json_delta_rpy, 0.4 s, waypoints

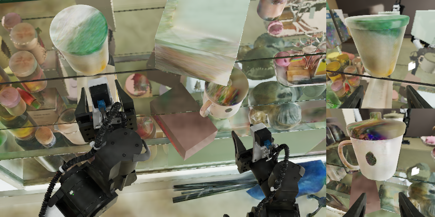R 230 -198 306, 95 24 -21, 25 -97 -1, 47. L 264 123 562, 98 15 -13, 15 -99 -1, 61. Camera -72 37 1278, 37 -4 -93, -10 -99 0

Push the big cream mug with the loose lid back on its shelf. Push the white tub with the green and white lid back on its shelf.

{"right": {"position": {"x": 1.2, "y": 2.6, "z": 8.2}, "rotation": {"roll": 0.5, "pitch": -3.7, "yaw": 0.7}, "grip": 0.49}, "left": {"position": {"x": 0.2, "y": -0.5, "z": 6.0}, "rotation": {"roll": 0.4, "pitch": -2.0, "yaw": 1.1}}}
